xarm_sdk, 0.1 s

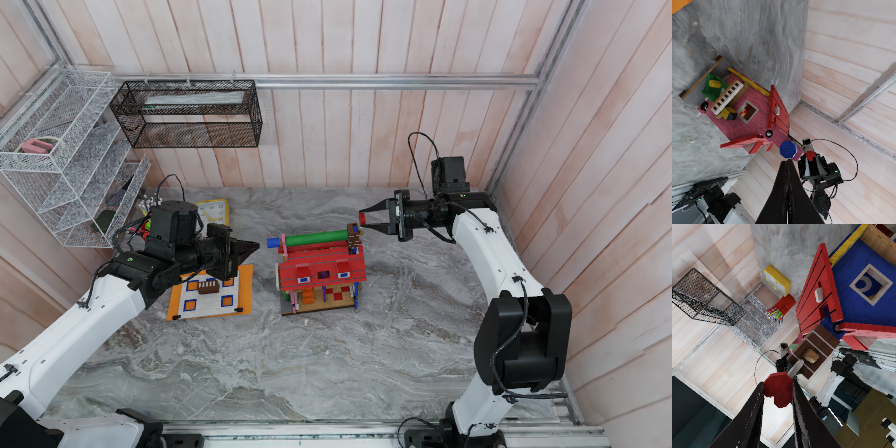R 383 -135 281, 24 90 -38, -74 -8 -66, 27. L 335 106 251, 56 -63 -54, 63 -11 77, 3. Camera -124 -62 877, 64 -1 -77, -1 -100 0
right.set_servo_cartesian([382.9, -135.2, 280.9, -119.6, 40.2, -34.9])
right.set_gripper_position(243)
left.set_servo_cartesian([334.7, 106.2, 251.4, 125.1, 19.5, 54.7])
left.set_gripper_position(27)

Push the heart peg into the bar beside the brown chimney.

right.set_servo_cartesian([379.0, -135.0, 268.8, -120.5, 41.1, -35.5])
right.set_gripper_position(139)
left.set_servo_cartesian([334.5, 106.2, 251.2, 125.2, 19.5, 54.8])
left.set_gripper_position(25)
